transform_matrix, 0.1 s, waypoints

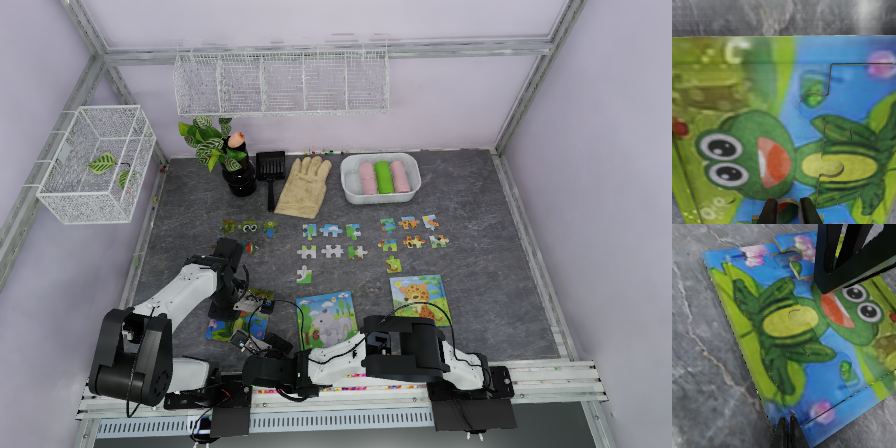R 107 204 18, 57 56 -60, 79 -57 22, 0. L 190 264 32, 0 0 -100, -98 18 0, 12. Camera -144 12 970, 53 -1 -85, -3 -100 0
right matrix: 0.218 0.791 0.572 0.107 0.595 -0.572 0.564 0.204 0.773 0.217 -0.596 0.018; gripper: 0.000
left matrix: -0.182 -0.983 -0.002 0.190 -0.983 0.182 0.003 0.264 -0.002 0.003 -1.000 0.032; gripper: 0.012

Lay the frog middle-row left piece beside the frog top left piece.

right matrix: 0.220 0.794 0.567 0.107 0.609 -0.566 0.556 0.202 0.762 0.223 -0.607 0.016
left matrix: -0.179 -0.984 -0.015 0.191 -0.984 0.179 0.007 0.264 -0.005 0.016 -1.000 0.032; gripper: 0.000
